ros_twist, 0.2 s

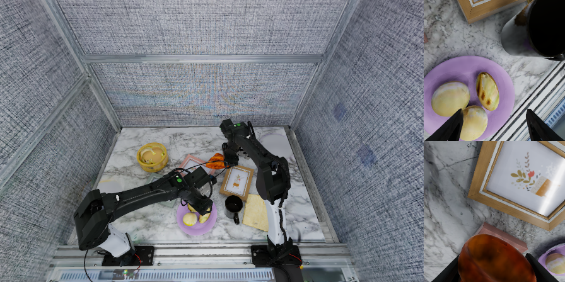R 396 -122 123, 6 12 -99, -100 -6 -6, 72. L 171 -7 117, 3 -36 -93, -69 -68 25, 70. Camera -129 -41 896, 65 0 -76, -1 -100 0

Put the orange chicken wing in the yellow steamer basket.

right_twist: {linear: {x: 0.000, y: 0.000, z: 0.000}, angular: {x: 0.00, y: 0.00, z: 0.00}}
right_gripper: {position: 0.040}
left_twist: {linear: {x: 0.095, y: 0.014, z: 0.041}, angular: {x: -0.36, y: -0.91, z: -0.56}}
left_gripper: {position: 0.070}
